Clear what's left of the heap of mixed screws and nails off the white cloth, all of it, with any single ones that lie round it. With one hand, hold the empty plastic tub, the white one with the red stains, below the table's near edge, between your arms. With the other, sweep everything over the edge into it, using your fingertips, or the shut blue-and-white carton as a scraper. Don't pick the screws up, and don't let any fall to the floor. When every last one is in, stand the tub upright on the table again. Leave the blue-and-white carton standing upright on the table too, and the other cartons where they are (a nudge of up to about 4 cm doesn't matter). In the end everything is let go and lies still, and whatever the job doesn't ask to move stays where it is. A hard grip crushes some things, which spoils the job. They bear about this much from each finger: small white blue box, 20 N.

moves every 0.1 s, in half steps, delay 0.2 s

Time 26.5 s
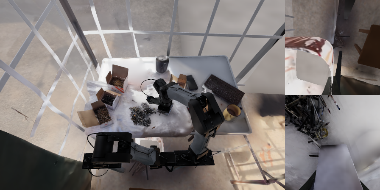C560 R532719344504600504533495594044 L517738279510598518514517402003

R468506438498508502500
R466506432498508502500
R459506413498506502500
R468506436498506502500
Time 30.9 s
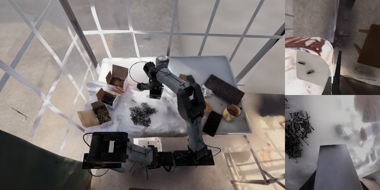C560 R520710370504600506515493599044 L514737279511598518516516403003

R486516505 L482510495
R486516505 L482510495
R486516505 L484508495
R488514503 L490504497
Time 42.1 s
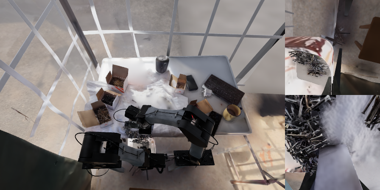C560 R504720312505600506506494600044 L505738278510598518515516402003

R507456452500506504500
R506440472502506506500
R499444516504508508500
R487452547505506512500
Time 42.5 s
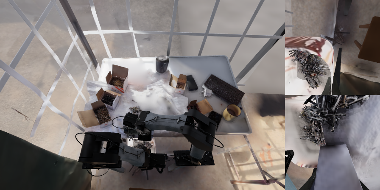C560 R506717305508600503507496600044 L505738277510598517515516402003

R488466571505506510500
R497480584504504506500
R499492586
R501498582502498500500
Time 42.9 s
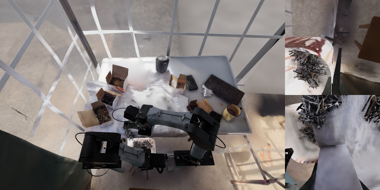C560 R504711315502600505513495599044 L505738277510598518515516402003

R501498582502498500500
R497496582
R499496584502498500500
R499498584
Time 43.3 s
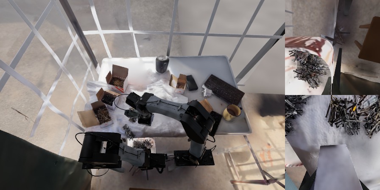C560 R504711330503600505516495599044 L505738278510598518515516402003

R499498584502498500500
R499498584502500500500
R499498582
R497498584502500500500
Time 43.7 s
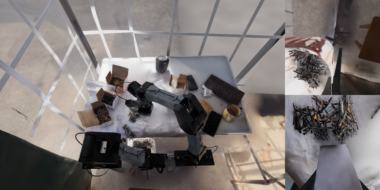C560 R504712344503600504518495598044 L505738278510598518515517403003

R499498582 L490498499
R498498576502500500500 L480498499
R499498556 L478498499
R497498544 L466500500
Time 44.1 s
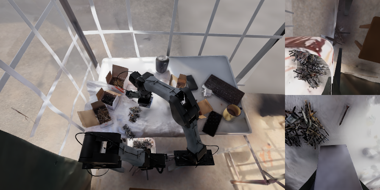C560 R504712359504600504520495598044 L505738278510598518515516402003

R498498538500500500500 L462504500
R498498536 L460504498
R500500532 L466504498
R500500526 L472502498
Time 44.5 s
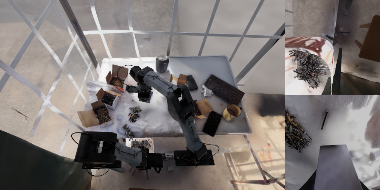C560 R503712366503600504520495598044 L501738278510598518515517403003

R499498518 L476504499
R497498514 L476504497
R499498514 L476504497
R499500518 L476504497
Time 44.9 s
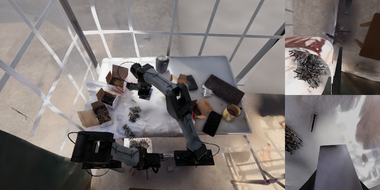C560 R504712370504600504520495598044 L499737278510598518515517402003

R501500518 L476504499
R501502512 L478504499
R500500506 L482504499
L484504497
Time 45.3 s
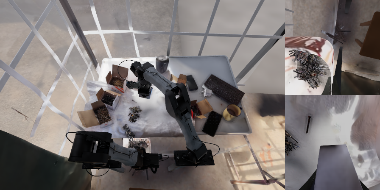C560 R504712372503600504520495598044 L497737278511598518514517402003

L484504497
L484506497
L488504499
L494502500
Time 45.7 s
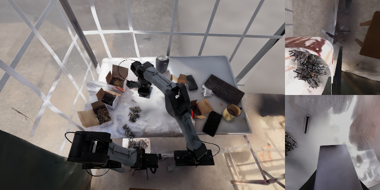C560 R503712373503600504520495598044 L496738278510598518514517402003

hold
hold
hold
hold
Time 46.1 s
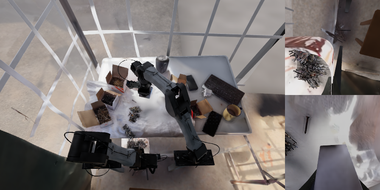C560 R503712373503600504520495598044 L495738278510598518515517403003

R490500503502494500500
R482500507504488500500
R463500516506474500500 L502500500
R449500523508462498500 L504500500
R436502524510452499500 L514500501
R431504520512446497500 L522500501
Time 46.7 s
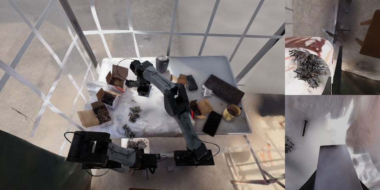C560 R500712376502600506512494599044 L495738278510598518515517403003

R449518513510454497500 L532500502
R465530510508466496500 L540500500
R484536499502478496500 L538500502
R492536496500488496500 L530500502
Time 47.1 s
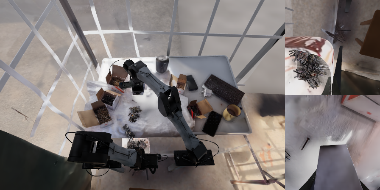C560 R491714378499600509489491599044 L497738277510598518515517403003

R501532476494494494500 L520500501
R508532458488496491500 L516500501
R510522434490496493500 L518500501
R507506418494496498500 L518500503
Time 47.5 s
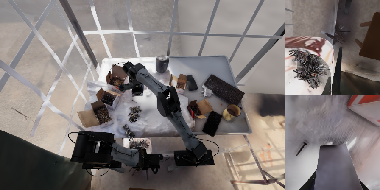C560 R491720377501600507485494599044 L499738277510598518515517403003

R509508410490498497500 L514500501
R510508402490500497500 L506500500
R512506401494502500500
R517506389492504500500
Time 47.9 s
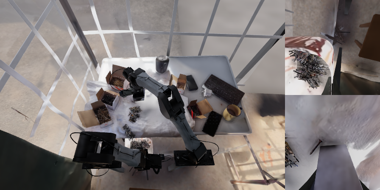C560 R493720369501600508482493598044 L501738277511598518515516403003

R513506409492504500500
R515504411492504500500
R516504407494504502500
R519504387492504500500
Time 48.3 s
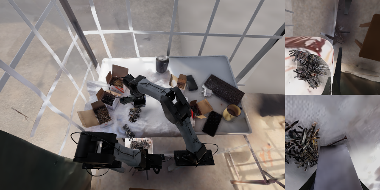C560 R495720356501600508482493598044 L501738277511598518514517402003

R514504407492504500500
R500500500500500500500
R500500500500500500500
R489502517
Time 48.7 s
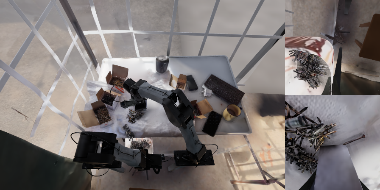C560 R496720349503600506481494598044 L501738277511598518514517402003

R494500506
R496498506
R496498506
R494486506
